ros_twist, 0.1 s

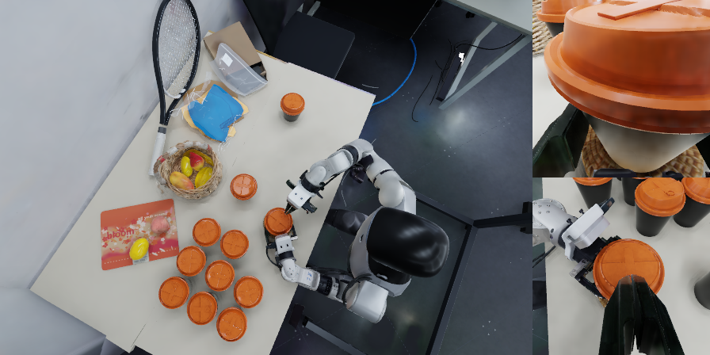R 258 -4 142, 24 76 -60, 95 -31 -1, 0. L 277 25 42, 61 -78 -17, -79 -62 0, 70. Camera 277 126 955, 11 -24 -96, -91 -41 0

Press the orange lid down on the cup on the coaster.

right_twist: {linear: {x: -0.004, y: -0.007, z: 0.006}, angular: {x: 0.00, y: 0.00, z: 0.00}}
right_gripper: {position: 0.000}
left_twist: {linear: {x: 0.000, y: 0.000, z: 0.000}, angular: {x: 0.00, y: 0.00, z: 0.00}}
left_gripper: {position: 0.059}
